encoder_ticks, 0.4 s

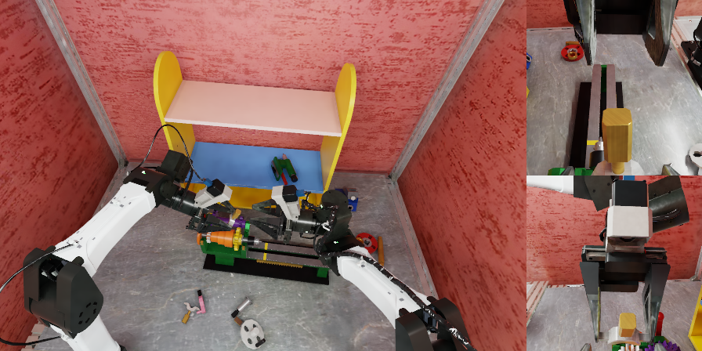R joints 22 86 54 34 -62 1, 309 -16 318, 10 100 1, 100 -10 1, 38. L joints -17 101 93 -60 62 64, 319 51 274, -9 -90 -43, -100 9 4, 52. Camera -60 -33 882, 66 0 -75, 4 -100 3
2301,3031,2664,2436,1341,2060,38,1855,3199,3109,1363,2756,2771,52

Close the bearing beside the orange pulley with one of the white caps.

2301,3032,2666,2420,1340,2062,37,1854,3188,3105,1378,2775,2764,10
